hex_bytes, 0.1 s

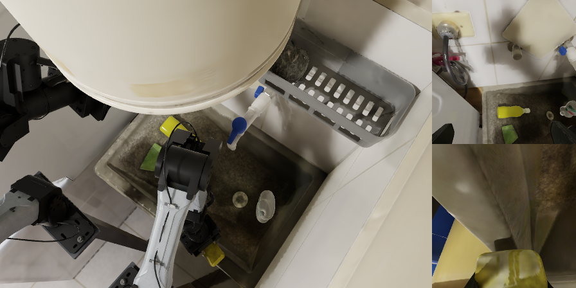R -23 1109 70, 27 90 -33, 79 -1 61, 40. L -212 641 359, 56 55 62, 74 1 -68, 92. Camera 1124, 0 95 32, 100 0 0

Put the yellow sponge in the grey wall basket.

7B781176780B8068069B3800800800800800800000
